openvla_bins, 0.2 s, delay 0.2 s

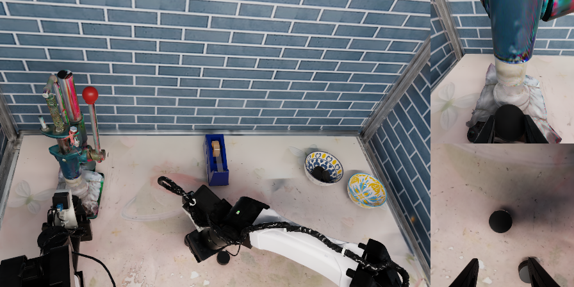R -31 245 872, -32 40 86, 80 -38 47, 56. L -355 153 879, -19 -63 75, 98 -4 21, 33. Camera 888, 14 -62 -77

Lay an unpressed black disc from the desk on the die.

128 128 128 128 128 128 150 128 128 128 128 128 128 53
